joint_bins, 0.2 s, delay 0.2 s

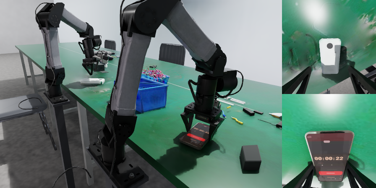R joints -14 103 63 -51 0 -26, 292 -374 17, -2 1 -100, 22 -98 -2, 74. L joints 25 91 65 -61 7 66, 262 417 80, 9 -8 -99, -65 -76 0, 92. Camera -200 -702 361, 56 75 -35, 80 -60 0

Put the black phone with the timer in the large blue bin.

143 123 138 114 128 122 91 128 128 128 128 128 128 255
